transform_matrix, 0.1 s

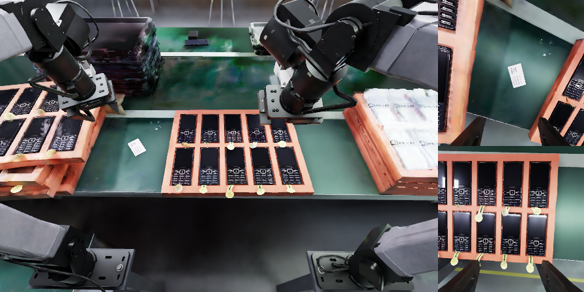R 264 -129 209, 38 6 -92, 6 -100 -4, 72. L 321 299 173, 24 0 -97, 38 -92 9, 60. Camera -64 0 537, 61 1 -79, 1 -100 0
right matrix: 0.925 0.058 0.376 0.264 0.039 -0.998 0.057 -0.129 0.379 -0.038 -0.925 0.209; gripper: 0.072
left matrix: 0.892 0.381 0.242 0.321 0.392 -0.920 0.004 0.299 0.224 0.092 -0.970 0.173; gripper: 0.060

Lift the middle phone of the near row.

right matrix: 0.924 0.019 0.381 0.267 0.003 -0.999 0.042 -0.097 0.382 -0.038 -0.923 0.194; gripper: 0.071
left matrix: 0.861 0.468 0.200 0.332 0.475 -0.880 0.011 0.292 0.181 0.085 -0.980 0.149
